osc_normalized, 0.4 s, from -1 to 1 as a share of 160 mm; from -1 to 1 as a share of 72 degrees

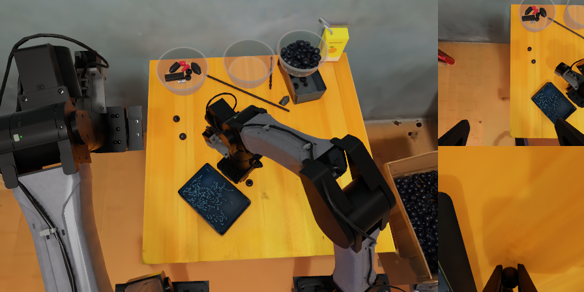R 293 10 13, -1 0 -100, 71 -71 -1, 17. L 275 246 317, 48 2 -88, 2 -100 -1, 92. Camera 8 59 834, 40 0 -92, -4 -100 -2

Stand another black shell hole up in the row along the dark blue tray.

[0.002, -0.006, 0.178, 0.033, -0.054, -0.007, 0.29, 0.000, 0.000, 0.000, 0.000, 0.000, 0.000, -1.00]
